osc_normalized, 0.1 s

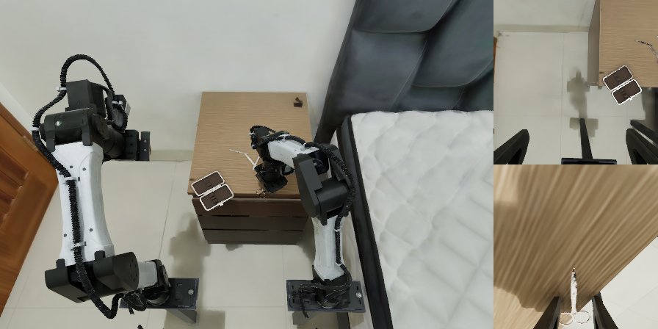R 335 -84 494, -2 0 -100, -85 -52 1, 31. L 270 280 793, 47 2 -88, 3 -100 0, 94. Camera -157 -20 1374, 56 1 -83, 2 -100 0

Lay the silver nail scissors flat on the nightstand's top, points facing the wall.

[0.008, 0.005, -0.013, 0.011, -0.017, 0.014, 1.00, 0.000, 0.000, 0.000, 0.000, 0.000, 0.000, -1.00]
